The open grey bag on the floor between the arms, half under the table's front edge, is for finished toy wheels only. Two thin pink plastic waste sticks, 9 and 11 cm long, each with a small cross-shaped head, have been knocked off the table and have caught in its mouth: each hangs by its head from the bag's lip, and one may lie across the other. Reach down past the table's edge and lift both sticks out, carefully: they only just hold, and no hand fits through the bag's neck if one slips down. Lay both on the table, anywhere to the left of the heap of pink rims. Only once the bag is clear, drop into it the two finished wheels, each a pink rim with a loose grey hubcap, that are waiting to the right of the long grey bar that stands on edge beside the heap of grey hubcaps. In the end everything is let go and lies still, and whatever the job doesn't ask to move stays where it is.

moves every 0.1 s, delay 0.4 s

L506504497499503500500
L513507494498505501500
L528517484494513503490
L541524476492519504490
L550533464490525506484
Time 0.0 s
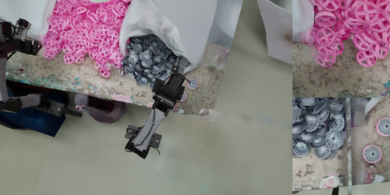C581 R531764309515589544595499470092 L363764363515588545595500469092

L554538456490528507489
L551538448490530509484
L546537446492529509489
L538537444493529510484
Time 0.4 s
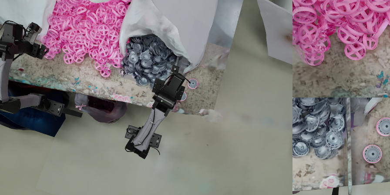C581 R531764309515589544595499470092 L376772357520592533587499450078

L532538442494528511490
L524537440495529512485
L519538439496529513489
L511540440497528514484
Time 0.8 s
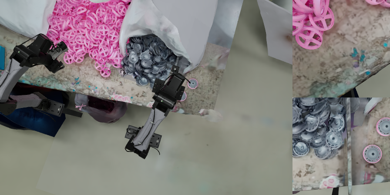C581 R531764309515589544595499470092 L392784341520597514565498424060

L505543441498528515490
L500549446499527517489
L498554450500526517494
L497561458501523517500
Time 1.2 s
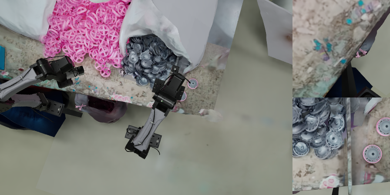C581 R531764309515589544595499470092 L402799317508600501528498404038

L496566465502520517500
L495571476503514516500
L494572483503510515500
L493573493503504514500
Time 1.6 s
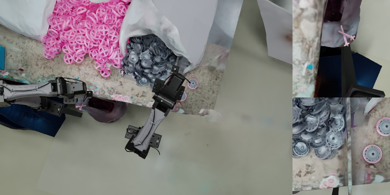C581 R531764309515589544595499470092 L403816298491600498495498400028

L492573499503500514500
L492568502503497513500
L491561503503496512500
L492544503502496509500
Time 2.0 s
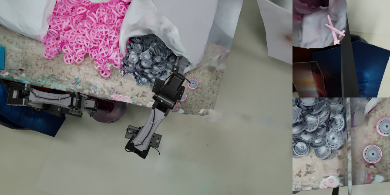C581 R531764309515589544595499470092 L401836291474597502481497402028

L492529503502497507500
L495513502501498505500
L495504502501498504500
L494500502501498505500
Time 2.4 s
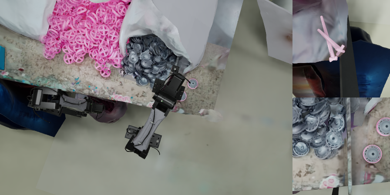C581 R531764309515589544595499470092 L399858291461592503483496402028

L493498502501498505500
L491498502501498506500
L491498502501498506500
L491498502501498506500
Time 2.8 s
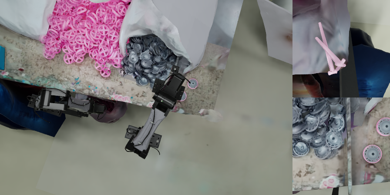C581 R531764309515589544595499470092 L400864291460592503483496402028

L491496502501499505500
L491496501501500505500
L493497501501500504500
L496498500
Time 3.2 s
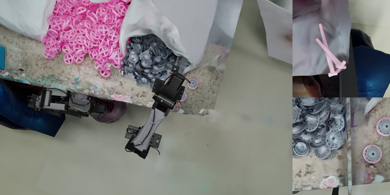C581 R531764309515589544595499470092 L400865291460592503484496401028

L498499500
hold
hold
hold
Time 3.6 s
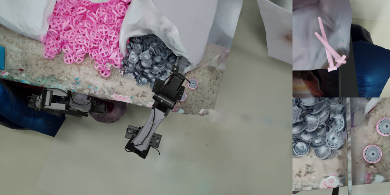C581 R531764309515589544595499470092 L398864292457590503485496401028

hold
L500501500498505499500
L499503501496510499500
L498506501490522498500
L497509502484533498500
L495513502480542497500
L496515503477548496500
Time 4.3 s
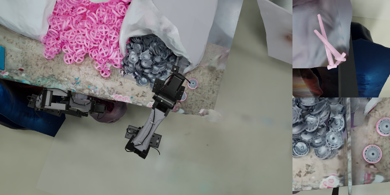C581 R531764309515589544595499470092 L398864292456590503484496401028

L498516503475551495500
L500517503474553494500
L500517503474553494500
L499517502474554494500
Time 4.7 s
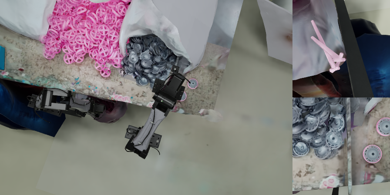C581 R531764309515589544595499470092 L396865292456590504459483411028

L499517502474552494500
L500517501474551494500
L501514500478541495500
L501511498482533495500
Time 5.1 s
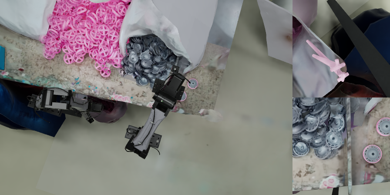C581 R531764309515589544595499470092 L394869293460592503420467451028

L501508496487521496500
L499506496491513497500
L499505496493507497500
L498504496494504498500
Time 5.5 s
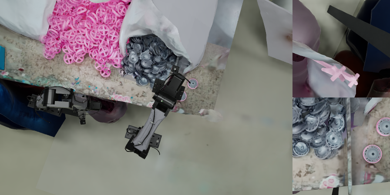C581 R531764309515589544595499470092 L394872295463593501408463490028

L498503496495502498500
L498503495495502498500
L498502495496501499500
L500502496497500499500
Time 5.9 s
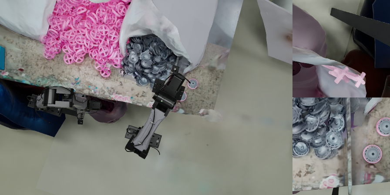C581 R531764309515589544595499470092 L394873295465593501407464504028

L502501497
L501500498
hold
hold
